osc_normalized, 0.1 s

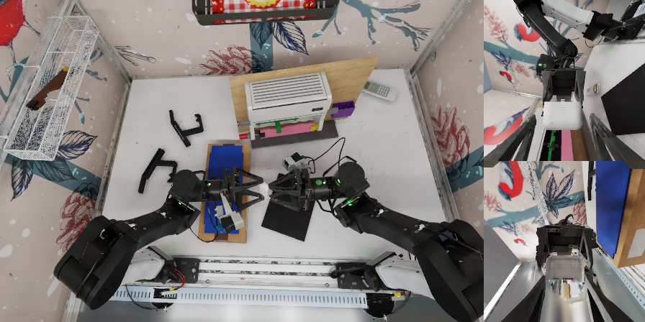R 191 -17 199, -9 100 1, -26 -2 -96, 54. L 199 18 196, 3 -100 2, -28 -3 -96, 75. Camera 0 5 853, 39 8 -92, 3 -100 -8

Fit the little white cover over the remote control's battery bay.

[0.000, 0.000, 0.000, 0.000, 0.000, 0.000, -0.04, -0.002, -0.001, 0.001, 0.000, 0.000, 0.000, -0.52]
